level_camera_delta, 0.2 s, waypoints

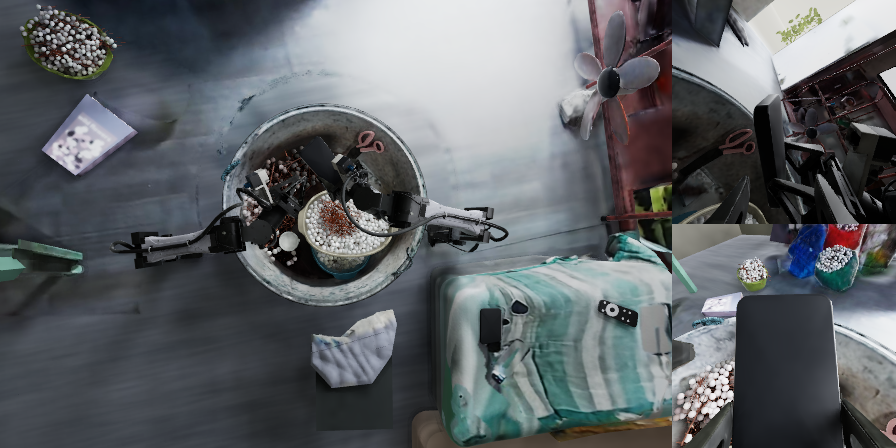R 37 1218 184, -69 41 59, 69 14 71, 70. L -45 1178 151, 58 10 81, 47 -85 -23, 44. Camera 1635, 4 100 3, 100 -4 0

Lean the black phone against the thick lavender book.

R502485497504501504460 L500500500500500500499
